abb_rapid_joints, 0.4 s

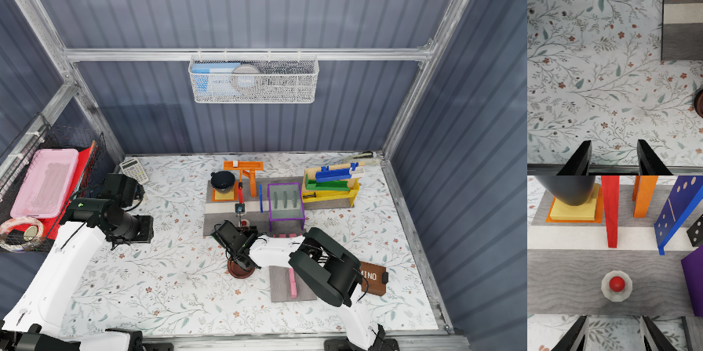R joints 54 119 71 -7 37 39, 358 25 52, 75 3 -66, 4 -100 0, 45. L joints -7 75 74 -73 -5 -5, 264 286 214, 30 3 -95, 0 -100 -3, 39. Camera -113 -45 925, 63 0 -78, -2 -100 -1
T_ROB_R: MoveAbsJ [54.2,119.4,71.4,-6.7,36.6,39.0], vmax, fine, tool0;
T_ROB_R: g_MoveTo 44.6;
T_ROB_L: MoveAbsJ [-6.6,75.1,74.4,-72.7,-4.6,-5.0], vmax, fine, tool0;
T_ROB_L: g_MoveTo 39.3;

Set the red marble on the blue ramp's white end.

T_ROB_R: MoveAbsJ [54.2,119.6,71.5,-6.3,37.1,39.0], vmax, fine, tool0;
T_ROB_L: MoveAbsJ [-6.6,73.5,74.3,-74.6,-3.9,-5.0], vmax, fine, tool0;
T_ROB_L: g_MoveTo 39.7;
